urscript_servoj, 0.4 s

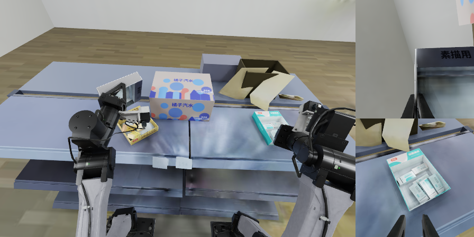R joints -22 64 109 -79 1 0, 222 -320 445, 76 -32 -57, -38 -92 1, 23. L joints 10 51 71 -2 19 102, 295 228 547, 94 -17 28, 32 28 -91, 5. Camera -108 47 844, 69 0 -73, 4 -100 3
servoj([-0.3920, 1.1137, 1.8944, -1.3778, 0.0132, -0.0062]) # right
rq_move(192) # right
servoj([0.1676, 0.8920, 1.2398, -0.0295, 0.3330, 1.7875]) # left
rq_move(241) # left

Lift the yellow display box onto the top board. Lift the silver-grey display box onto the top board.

rq_move(190) # right
servoj([0.4762, 1.1623, 1.6677, -0.5706, 0.5050, 1.3834]) # left
rq_move(249) # left
